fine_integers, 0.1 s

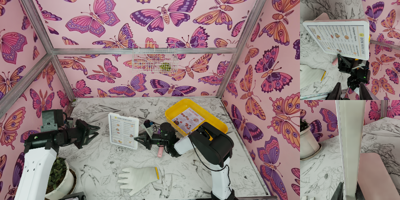R 316 68 111, 23 95 -19, 92 -28 -27, 12. L 258 233 274, 56 -59 -58, 48 -34 81, 24. Camera -130 25 852, 70 -4 -71, -4 -100 2
31571,6776,11130,-16435,-9580,-10907,1181,25769,23264,27409,20103,9360,3613,2436

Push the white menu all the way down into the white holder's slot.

31574,6779,11145,-16429,-9580,-10913,0,25761,23181,27881,20022,9176,3812,2518
